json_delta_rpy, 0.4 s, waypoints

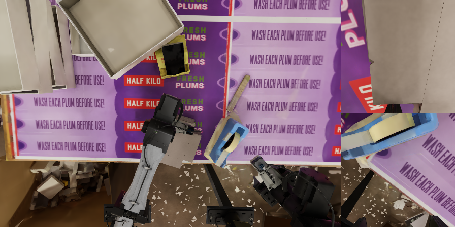R 301 -258 218, 11 9 -99, 66 -75 0, 60. L 447 75 71, -2 1 -100, -96 26 2, 2. Camera 576 43 846, -14 0 -99, 2 -100 -1

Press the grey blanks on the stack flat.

{"right": {"rotation": {"roll": 0.0, "pitch": 0.1, "yaw": 0.0}}, "left": {"position": {"x": -11.7, "y": 10.9, "z": 45.2}, "rotation": {"roll": -4.2, "pitch": -2.2, "yaw": -0.3}, "grip": 0.46}}
